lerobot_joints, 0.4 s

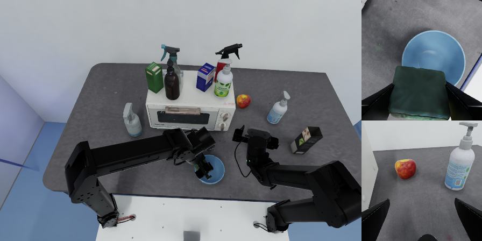R joints 24 80 16 44 37 12, 346 -264 96, 92 -25 -30, -26 -97 1, 90. L joints -61 93 72 -46 -2 -2, 187 -26 114, 19 -33 -93, -85 -52 1, 58. Camera -125 41 845, 56 1 -83, 3 -100 1
{"right_j1.pos": 24.2, "right_j2.pos": 80.2, "right_j3.pos": 16.1, "right_j4.pos": 44.1, "right_j5.pos": 36.7, "right_j6.pos": 11.6, "right_grip.pos": 98, "left_j1.pos": -61.3, "left_j2.pos": 93.1, "left_j3.pos": 72.0, "left_j4.pos": -46.4, "left_j5.pos": -1.7, "left_j6.pos": -2.1, "left_grip.pos": 63}

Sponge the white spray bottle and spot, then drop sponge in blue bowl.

{"right_j1.pos": 14.6, "right_j2.pos": 87.3, "right_j3.pos": 20.5, "right_j4.pos": 48.6, "right_j5.pos": 33.6, "right_j6.pos": 10.3, "right_grip.pos": 98, "left_j1.pos": -64.2, "left_j2.pos": 103.1, "left_j3.pos": 81.1, "left_j4.pos": -49.3, "left_j5.pos": -1.8, "left_j6.pos": -1.3, "left_grip.pos": 20}
